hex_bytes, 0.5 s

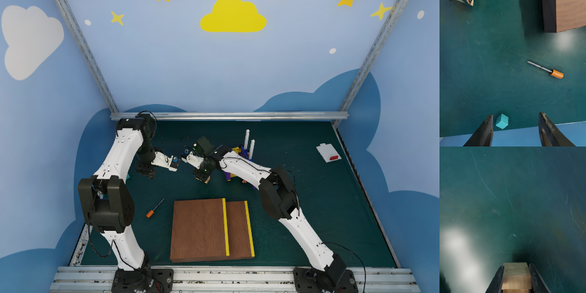R -104 852 534, -43 87 23, 48 0 88, 28. L -259 729 470, 2 100 1, -15 1 -99, 48. Camera 892, -1 78 63, 100 1 0

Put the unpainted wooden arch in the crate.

800800800800800800FFF8008008008008008007D8
